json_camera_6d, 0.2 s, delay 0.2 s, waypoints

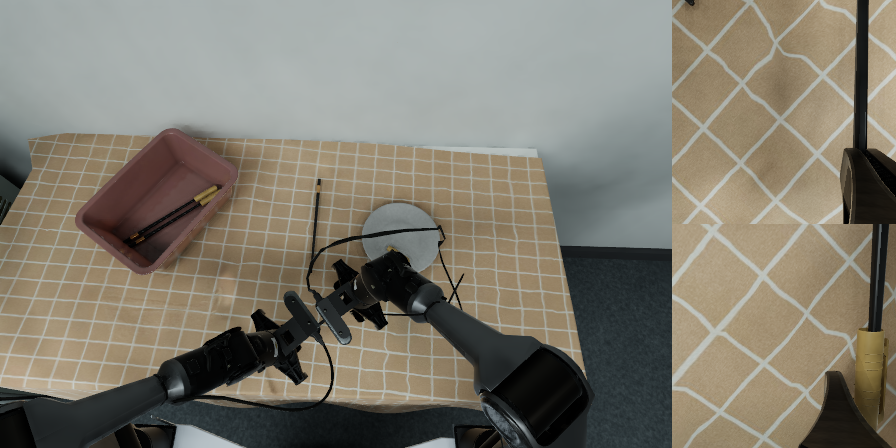R 26 155 825, -22 35 91, -59 -79 17, 35. L -79 224 790, 29 18 94, 60 74 -32, 5. Camera 874, 0 -41 -91
{"right": {"position": [0.026, 0.155, 0.825], "rotation": [-0.780, 0.497, -0.380, -0.586, -0.793, 0.167], "gripper": 0.035}, "left": {"position": [-0.079, 0.224, 0.790], "rotation": [0.749, -0.654, -0.109, 0.596, 0.736, -0.321], "gripper": 0.005}}

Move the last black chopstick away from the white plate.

{"right": {"position": [0.066, 0.113, 0.826], "rotation": [-0.781, 0.494, -0.381, -0.585, -0.792, 0.172], "gripper": 0.036}, "left": {"position": [-0.079, 0.225, 0.790], "rotation": [0.750, -0.652, -0.113, 0.593, 0.737, -0.325], "gripper": 0.000}}
